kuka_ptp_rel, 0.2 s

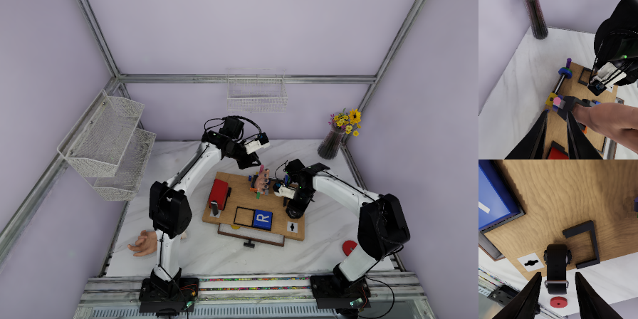R joints 24 96 70 -63 0 -32, 271 -183 86, 0 0 -100, 83 -57 0, 46. L joints -28 116 115 -52 32 38, 406 -17 236, 18 -70 -69, -97 -24 -2, 28. Camera -119 71 883, 63 -2 -77, -2 -100 1

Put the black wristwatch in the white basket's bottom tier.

R: GRIP(40.8)
L: PTP_REL {A1 0.02, A2 0.01, A3 0.09, A4 -0.06, A5 0.01, A6 0.02}
L: GRIP(28.5)
